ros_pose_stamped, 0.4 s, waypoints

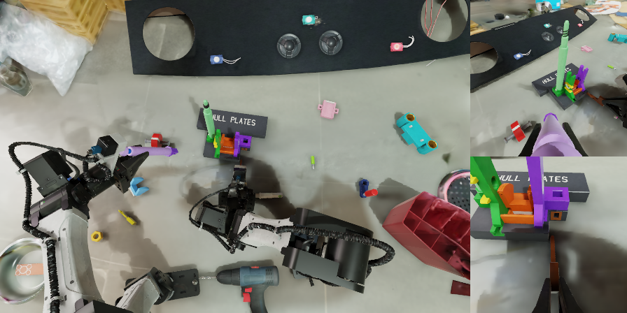R 263 -22 35, 82 -22 -53, -25 -97 1, 8. L 325 211 224, 57 -74 -35, -79 -61 0, 22. Camera 87 17 829, 30 -5 -95, -15 -99 0
right_pose: {position: {x: 0.2627, y: -0.0219, z: 0.0348}, orientation: {x: 0.869, y: -0.110, z: 0.479, w: 0.064}}
right_gripper: {position: 0.0081}
left_pose: {position: {x: 0.3249, y: 0.2106, z: 0.2245}, orientation: {x: 0.737, y: -0.361, z: 0.513, w: 0.252}}
left_gripper: {position: 0.0218}

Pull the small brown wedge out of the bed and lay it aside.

right_pose: {position: {x: 0.2668, y: -0.0253, z: 0.0437}, orientation: {x: 0.854, y: -0.134, z: 0.497, w: 0.070}}
right_gripper: {position: 0.0000}
left_pose: {position: {x: 0.3249, y: 0.2105, z: 0.2246}, orientation: {x: 0.737, y: -0.361, z: 0.513, w: 0.253}}
left_gripper: {position: 0.0000}
